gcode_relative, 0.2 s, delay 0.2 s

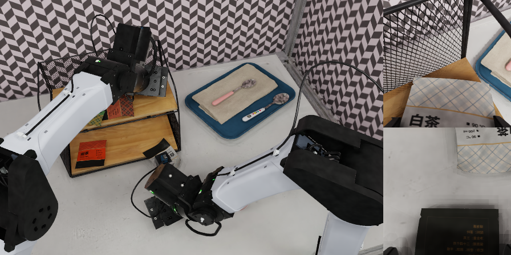R 278 -51 15, 58 18 -80, 26 -96 -3, 91. L 517 -55 193, 69 -30 -66, -41 -91 -2, 77. Camera -117 4 745, 63 -17 -76, -26 -96 0

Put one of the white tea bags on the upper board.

T1 G91 G1 X0.0 Y0.6 Z0.0 A0.0 B0.0 C0.0 S91.6
T2 G91 G1 X0.3 Y0.8 Z-0.6 A0.0 B0.0 C0.0 S74.6
